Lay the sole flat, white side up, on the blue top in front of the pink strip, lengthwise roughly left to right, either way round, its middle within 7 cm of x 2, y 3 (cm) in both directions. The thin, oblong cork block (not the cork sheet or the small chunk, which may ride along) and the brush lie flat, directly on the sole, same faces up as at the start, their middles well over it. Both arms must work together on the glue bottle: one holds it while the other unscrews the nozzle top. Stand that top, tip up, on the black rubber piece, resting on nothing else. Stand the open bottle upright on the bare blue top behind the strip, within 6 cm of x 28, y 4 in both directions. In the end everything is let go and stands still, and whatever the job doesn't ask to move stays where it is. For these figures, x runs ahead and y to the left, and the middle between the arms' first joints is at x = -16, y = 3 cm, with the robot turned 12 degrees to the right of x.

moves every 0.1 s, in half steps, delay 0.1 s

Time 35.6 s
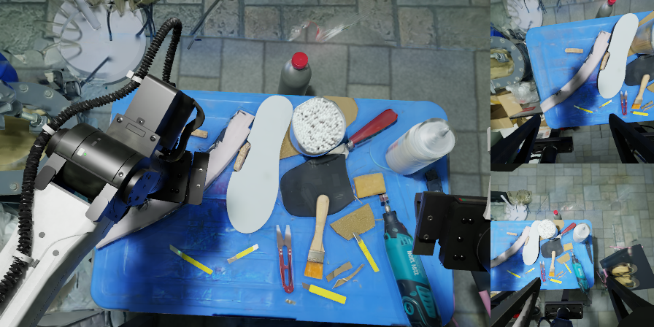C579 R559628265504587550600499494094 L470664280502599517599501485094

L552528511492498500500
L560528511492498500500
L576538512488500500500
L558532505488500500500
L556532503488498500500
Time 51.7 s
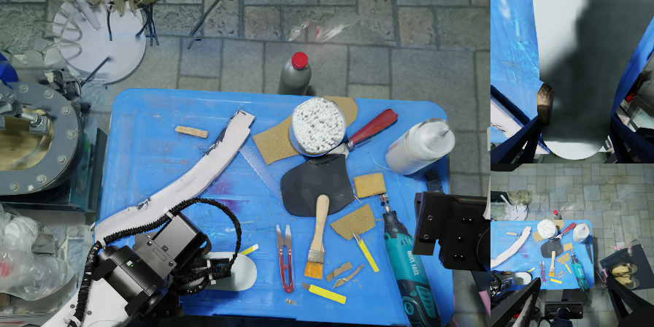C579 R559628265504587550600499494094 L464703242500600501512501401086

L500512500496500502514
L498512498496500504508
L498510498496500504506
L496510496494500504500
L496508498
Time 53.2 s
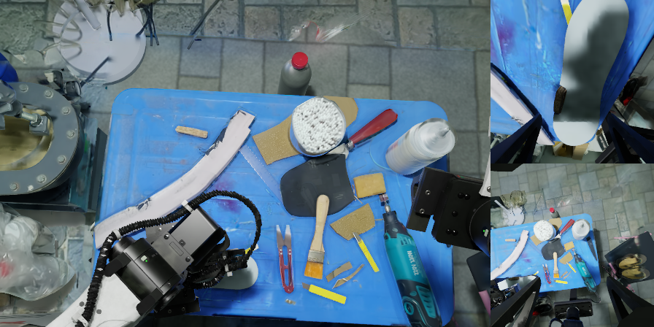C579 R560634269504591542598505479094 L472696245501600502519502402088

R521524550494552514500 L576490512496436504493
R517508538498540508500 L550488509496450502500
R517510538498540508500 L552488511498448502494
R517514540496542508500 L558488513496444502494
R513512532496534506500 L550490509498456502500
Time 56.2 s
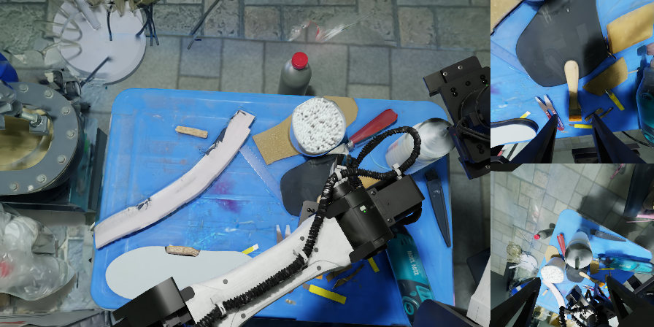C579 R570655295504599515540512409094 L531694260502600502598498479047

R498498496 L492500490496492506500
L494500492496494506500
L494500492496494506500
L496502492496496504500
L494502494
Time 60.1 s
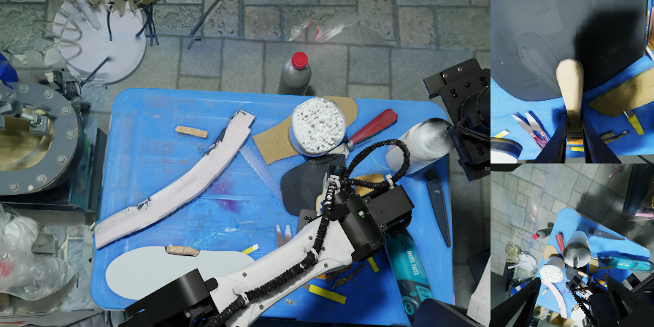C579 R570655294504599514539511409094 L532707258500600499599500484020

L498470500
L496448498
L496428500500502500500
L484424496500510500500
L474426493500518500500
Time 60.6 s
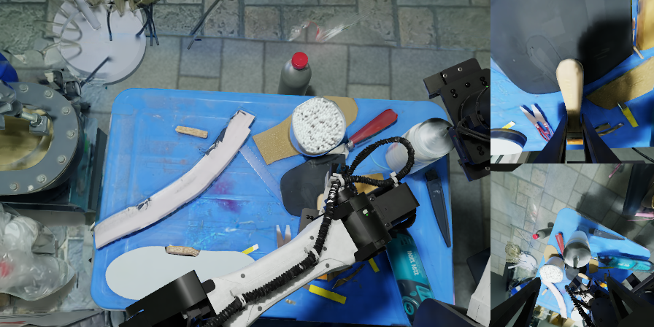C579 R570655294504599514539511409094 L532703258499600499599501484020

L452436487502532498500
L440436485502544494500
L434442485504554492500
L446448495506560486500
L448460501508562484500
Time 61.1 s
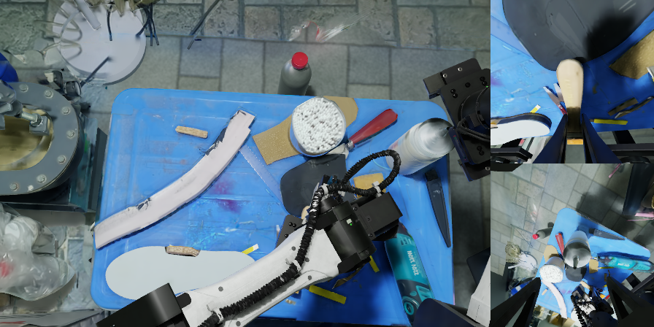C579 R570655294504599514539511409094 L520699252493600495593505464020

L446464503508562484500
L446466505508562482500
L450464505508562482500
L450466505508564482500
L450468503508564482500
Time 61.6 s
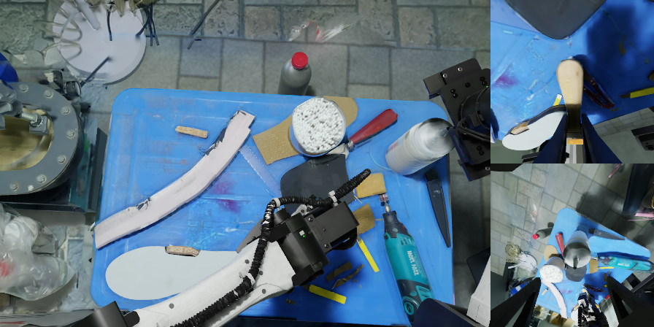C579 R570655294504599514539511409094 L506698248493600495575502434020

L446472501508564484500
L446472501508564484500
L446474501508566484500
L450476501508562484500
L466476507508548486500
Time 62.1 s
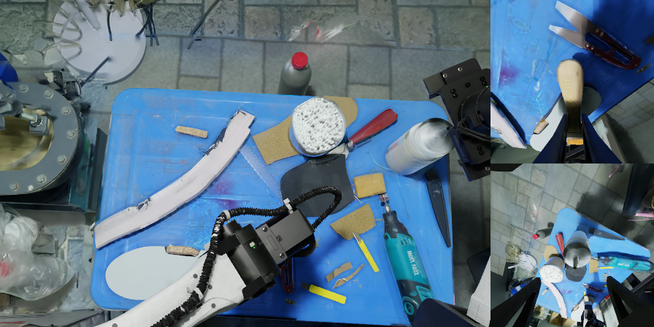C579 R570655294504599514539511409094 L493697244494600495547498412020

L474478509510542486500
L478480508510538488500
L474480507508534488500
L478478508508530488500
L486478510508522488500
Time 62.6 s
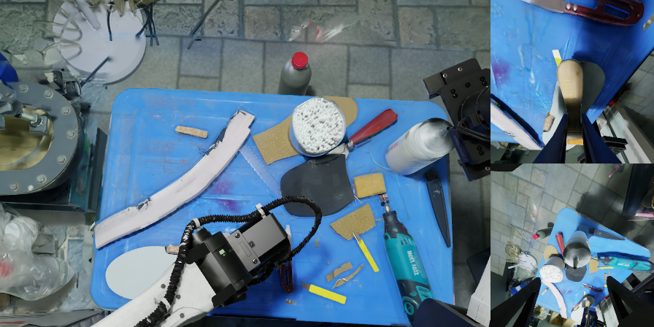C579 R570655294504599514539511409094 L486697242495600495526497404020

L488480510510520490500
L488482508510518490500
L484482508510518490500
L484482508508518490500
L488480512508516490500
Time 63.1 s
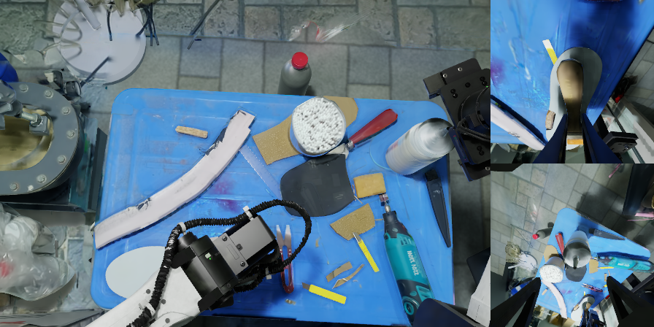C579 R570655294504599514539511409094 L482697241495600496516496401020

L494482512508512490500
L496482512508508490500
L498482510508506490500
L500482512510504490500
L500482512510504490500
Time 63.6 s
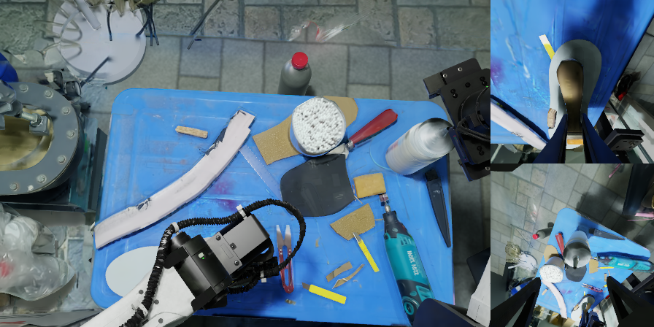C579 R570655294504599514539511409094 L481697242495600496511496401020

L500482512508504490500
L502484510508502492500
L502492508504502496500
hold
hold
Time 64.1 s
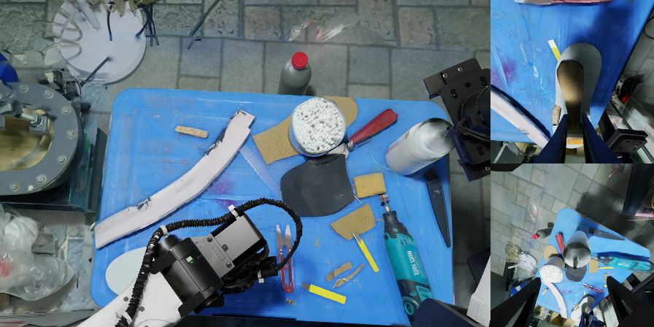C579 R570655294504599514539511409094 L481694243500600499510499400020

hold
L500508500500502500500
L498516500
L498526500500506500500
L502532502500508500500
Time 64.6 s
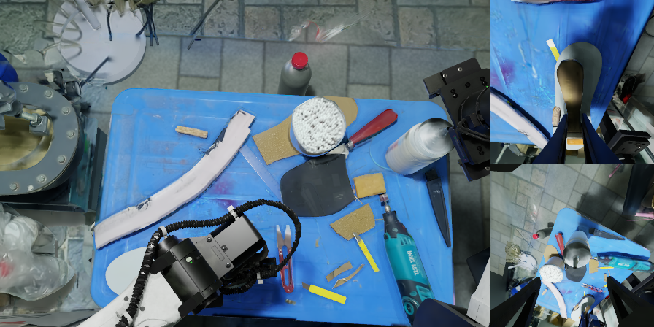C579 R570655294504599514539511409094 L481696243500600500508500400020

L504534502500508500500
L504534502500506502500
L504534502
L502532500
L502524500
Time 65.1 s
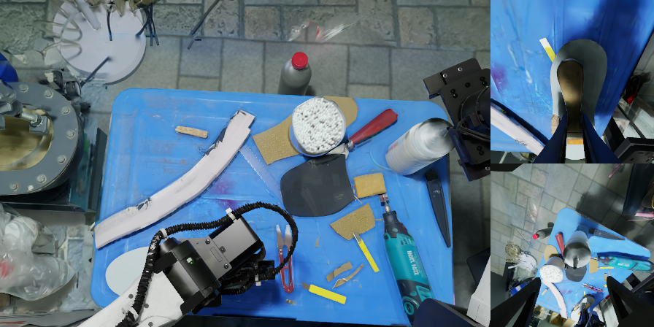C579 R570655294504599514539511409094 L481700243500600501505501400020

L502518498
L502514498498500502514
L500514496496500502513
L500512496496500504508
L498512496
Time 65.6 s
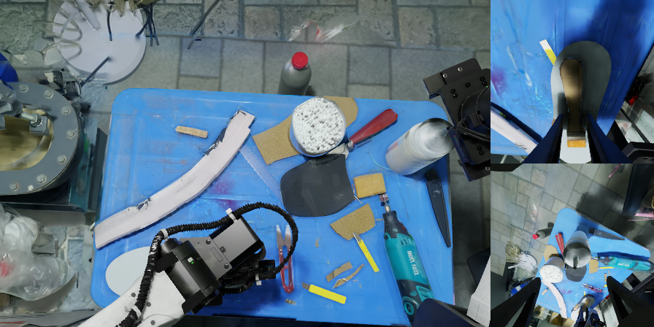C579 R570655294504599514539511409094 L481701244501600501504501400032

L500510496
L502504498
L500494498
L500482498
L500466500
L500450504
L499444524498504500500
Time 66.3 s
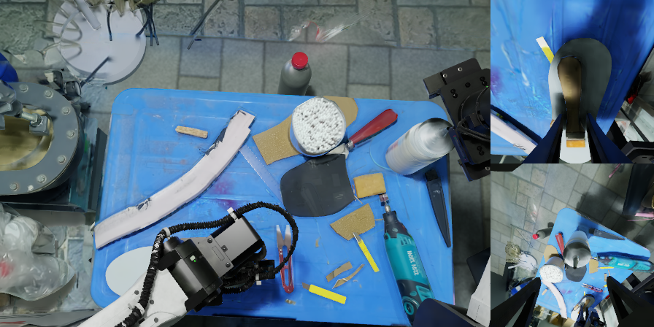C579 R570655294504599514539511409094 L481701243499600500504500400032

L493444542
L485456562498508500500
L484470572496512502500
L485484562496514504500
L485488562496516504506
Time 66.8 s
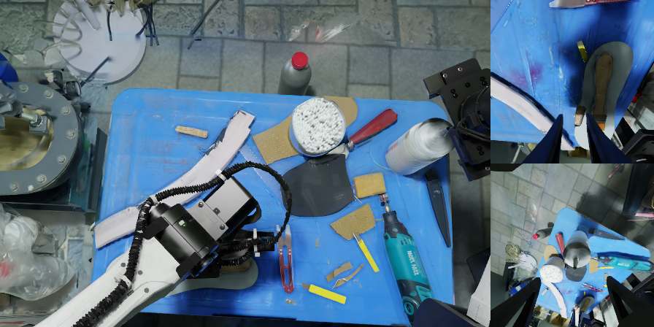C579 R570655294504599514539511409094 L480695256501600502504502400032

L485488566496518502506
L486486576496516502500
L486488580498516502500
L486488578496518502500
L486488574496518502500
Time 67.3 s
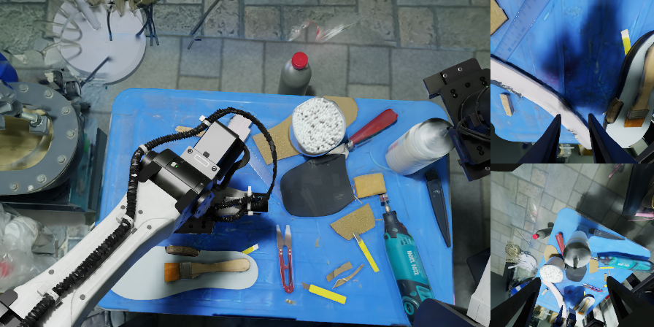C579 R570655294504599514539511409094 L478695272500600501497501400037

L484490576496516502505
L484490576496516502505
L484490572494516502500
L483490568494516502500
L483490556494514502500
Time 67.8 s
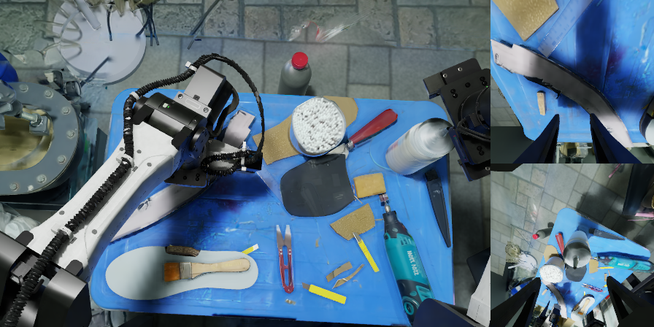C579 R570655294504599514539511409094 L476695290501600502490502401042

L485492544492512502500
L487492532492510502500
L490492516492508502500
L490492510492508502500
L492492508492506502500
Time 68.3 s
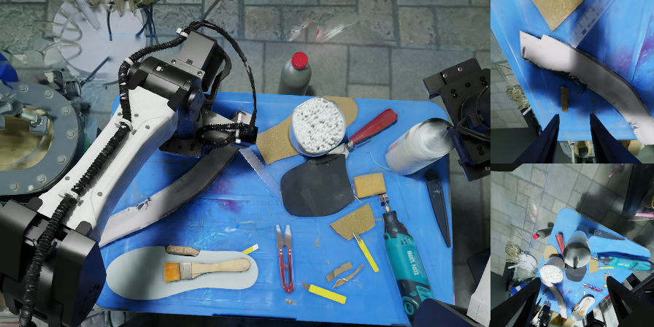C579 R570655294504599514539511409094 L474695301501600502484503401042

L492492512494504502500
L490494510494504502500
L490494508494504502500
L490494510494502502500
L490494510494502502500
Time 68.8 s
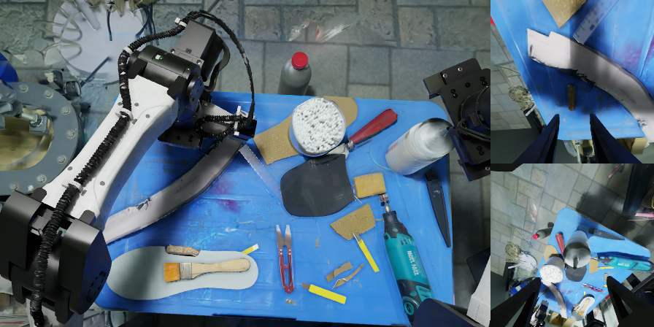C579 R570655294504599514539511409094 L474695304500600502481502402042

L492494504494502502500
L492494498494502502500
L492494494494500502500
L494494494494500502500
L494494494494500502500
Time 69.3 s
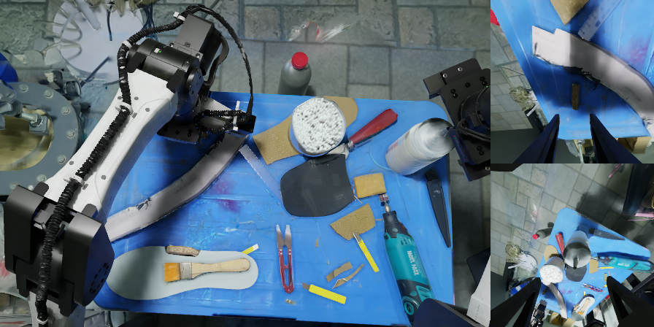C579 R570655294504599514539511409094 L473695306500600502480502402042

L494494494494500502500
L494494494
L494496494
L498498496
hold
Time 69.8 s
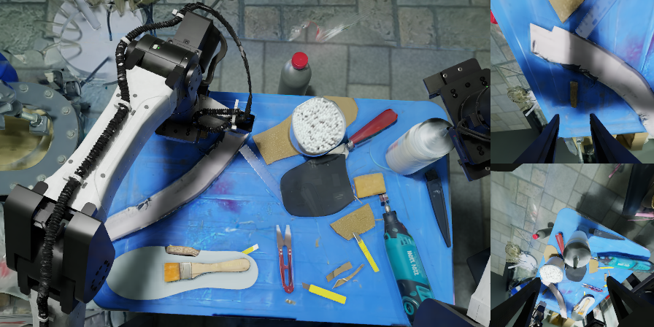C579 R570655294504599514539511409094 L472694306499600500480500402042

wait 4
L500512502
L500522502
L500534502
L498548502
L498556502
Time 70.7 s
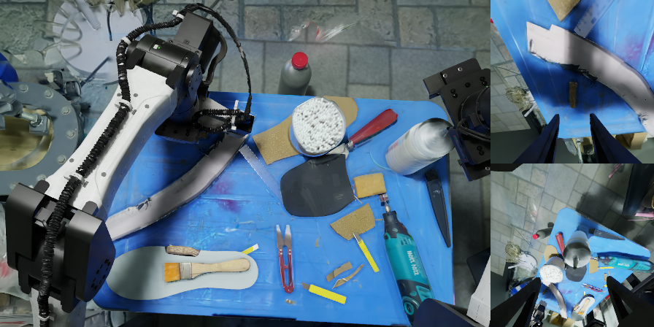C579 R570655294504599514539511409094 L472695305499600499480499402042

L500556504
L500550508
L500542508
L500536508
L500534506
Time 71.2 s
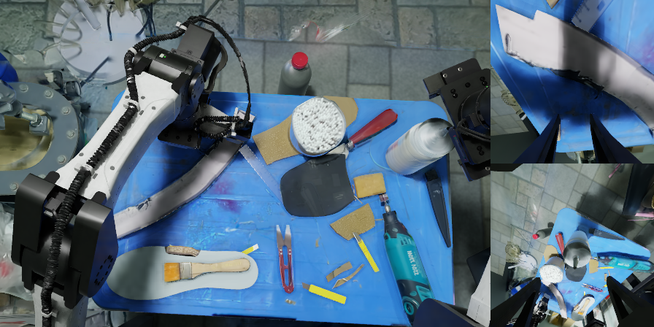C579 R570655294504599514539511409094 L472703305499600498480498402042

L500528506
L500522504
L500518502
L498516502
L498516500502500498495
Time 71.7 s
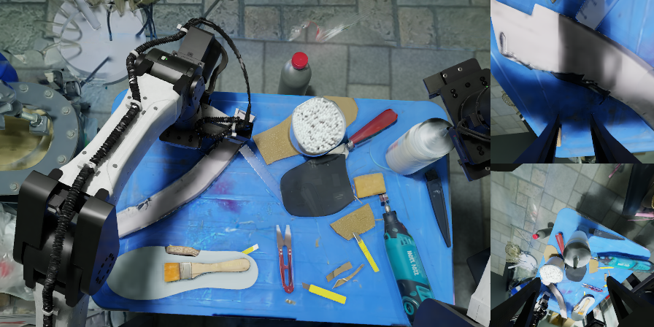C579 R570655294504599514539511409094 L472705306499600499480498402042

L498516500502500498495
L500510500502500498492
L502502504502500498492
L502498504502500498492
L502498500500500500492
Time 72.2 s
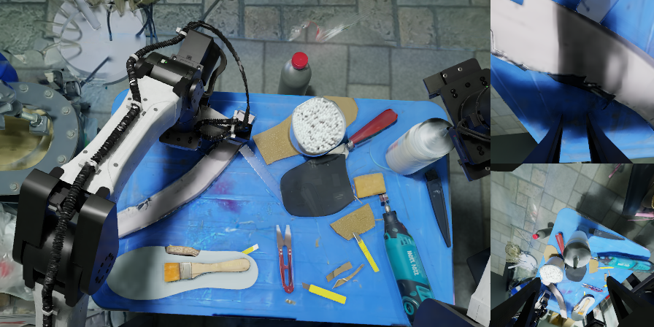C579 R570655294504599514539511409094 L472707306499600499480499402030

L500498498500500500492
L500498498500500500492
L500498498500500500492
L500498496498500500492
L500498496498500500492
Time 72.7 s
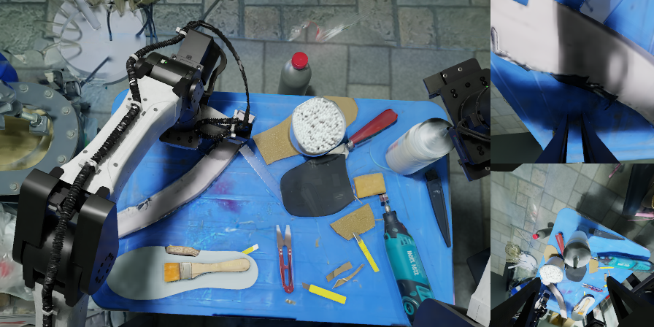C579 R570655294504599514539511409094 L472707306499600500480500402016

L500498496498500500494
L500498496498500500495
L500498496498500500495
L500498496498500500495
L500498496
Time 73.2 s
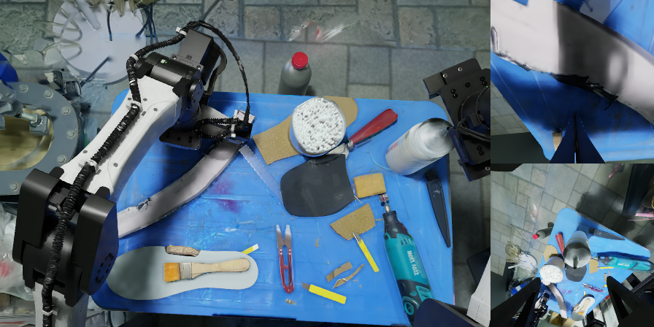C579 R570655294504599514539511409094 L472707306499600500480500402000

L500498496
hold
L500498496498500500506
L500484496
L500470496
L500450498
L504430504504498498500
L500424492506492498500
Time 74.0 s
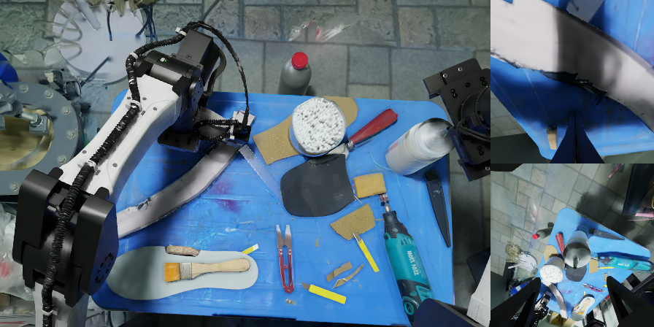C579 R570655294504599514539511409094 L471705304498600496480496402000

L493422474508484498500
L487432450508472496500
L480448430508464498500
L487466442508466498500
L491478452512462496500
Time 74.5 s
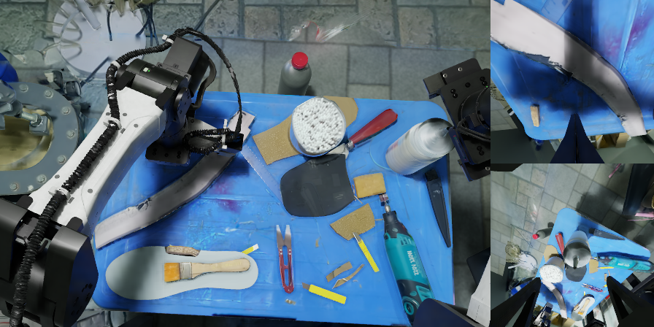C579 R570655294504599514539511409094 L467696293497600493490493401000

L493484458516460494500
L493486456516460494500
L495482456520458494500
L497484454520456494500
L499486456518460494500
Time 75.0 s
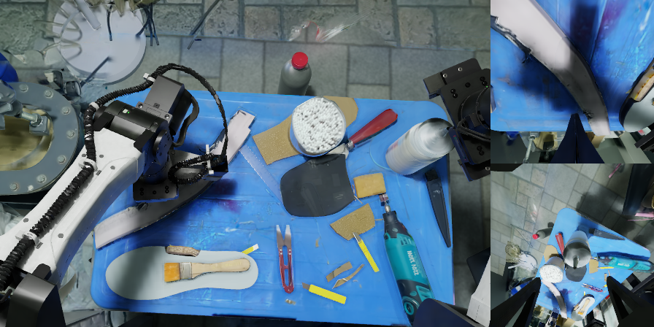C579 R570655294504599514539511409094 L461696278496600491513492401000

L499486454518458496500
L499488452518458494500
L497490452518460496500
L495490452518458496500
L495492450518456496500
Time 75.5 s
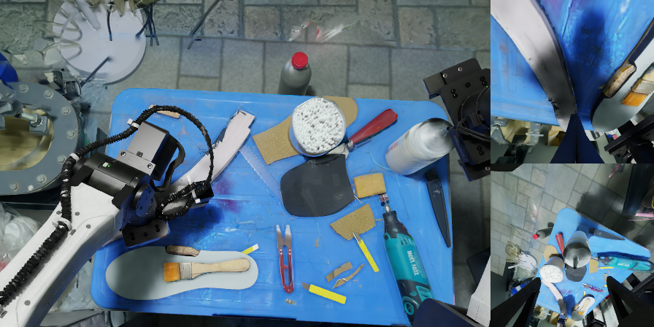C579 R570655294504599514539511409094 L456696263497600492535494406000

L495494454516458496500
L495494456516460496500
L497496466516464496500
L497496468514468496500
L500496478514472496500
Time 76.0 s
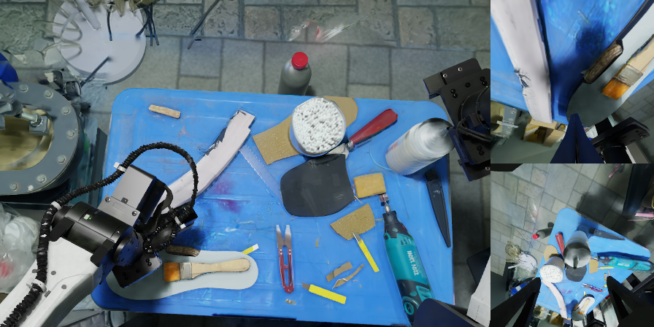C579 R570655294504599514539511409094 L453696249497600494554496416000

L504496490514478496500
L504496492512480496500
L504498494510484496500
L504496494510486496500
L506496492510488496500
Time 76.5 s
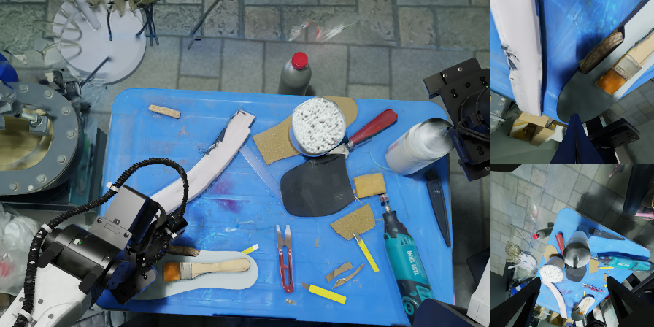C579 R570655294504599514539511409094 L451696245498600496563498423000

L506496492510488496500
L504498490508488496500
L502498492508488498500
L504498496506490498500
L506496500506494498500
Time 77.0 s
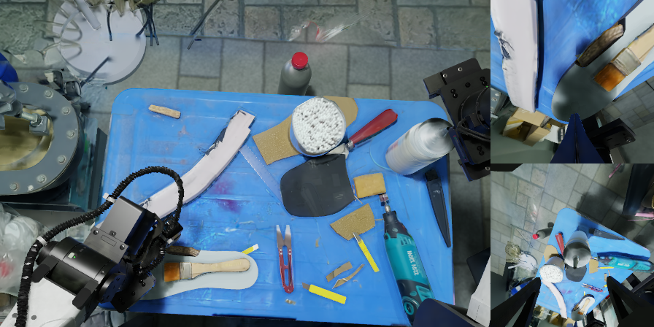C579 R570655294504599514539511409094 L450696242499600497567498426000

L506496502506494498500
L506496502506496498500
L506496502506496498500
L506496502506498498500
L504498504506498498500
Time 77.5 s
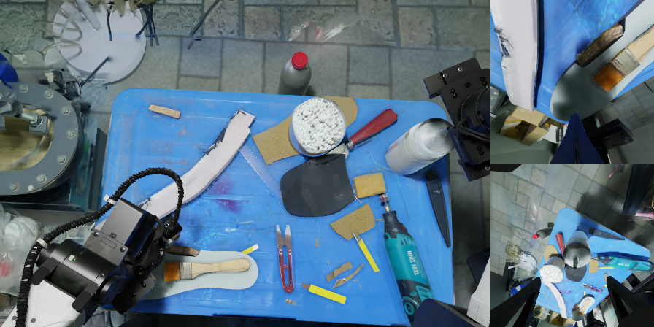C579 R570655294504599514539511409094 L451696242499600497569499427000

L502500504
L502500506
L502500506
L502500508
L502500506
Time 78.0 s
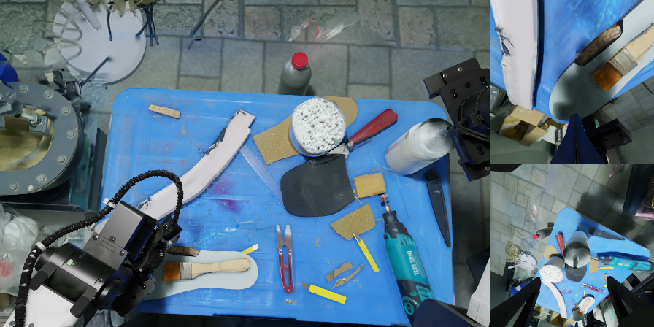C579 R570655294504599514539511409094 L451695241499600498569499428000

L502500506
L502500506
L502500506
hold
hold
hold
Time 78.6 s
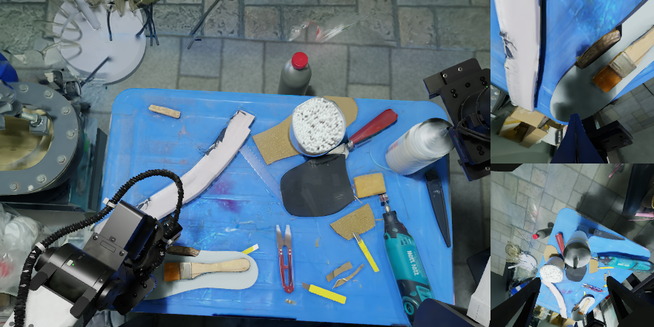C579 R570655294504599514539511409094 L451695242500600499569499428000

hold
L501498524500510502514
L503498548500520502507
L508496576500530500505
L512490602504538498500
L512488598506538498500
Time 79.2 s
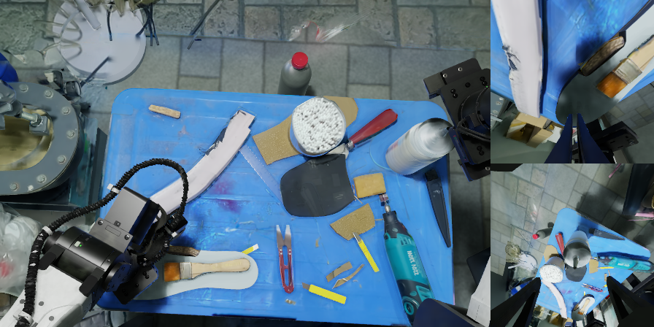C579 R570655294504599514539511409094 L452696247499600497564498423007

L510490598506542498507
L508494596504542500507
L506494598502542500500
L506494598502544500508
L504494598502544500507
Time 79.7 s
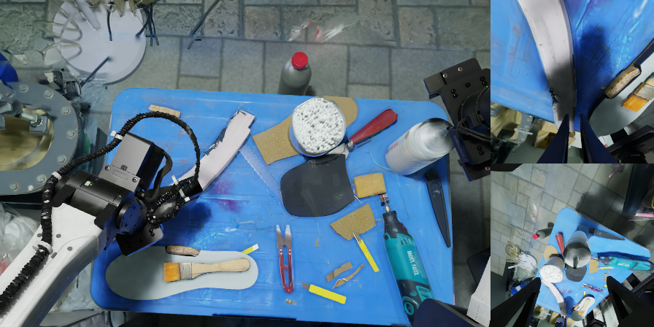C579 R570655294504599514539511409094 L455695265500600499545499411017

L502496592500544500500
L500498590498544502507
L498498586496544504507
L496498578494544504500
L494500576492544504507
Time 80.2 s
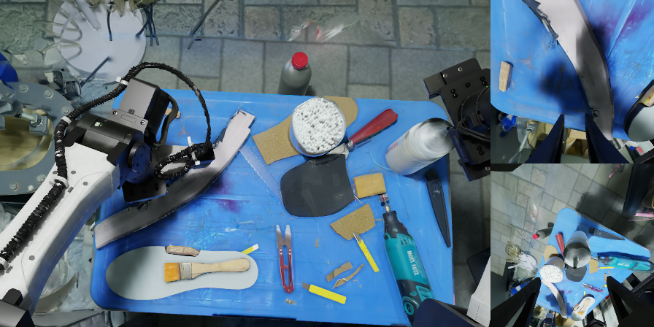C579 R570655294504599514539511409094 L458694285501600504522503402028

L492502574490544506507
L490504570488542506500
L489506562488540506507
L487506552488538506507
L485508542486534506500
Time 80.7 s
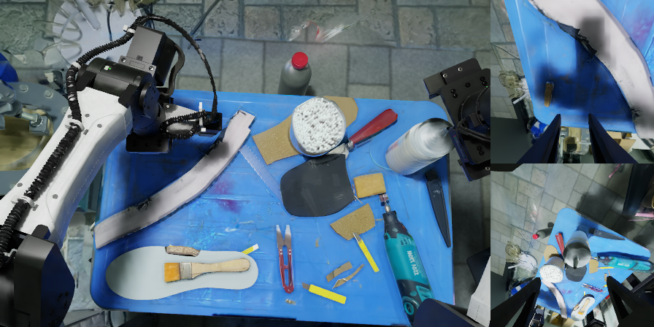C579 R570655294504599514539512409094 L460693303502600505498505400039

L483510532486528506500
L480512514486520506500
L480512506486518506500
L482512506486516504500
L482512512488514504500
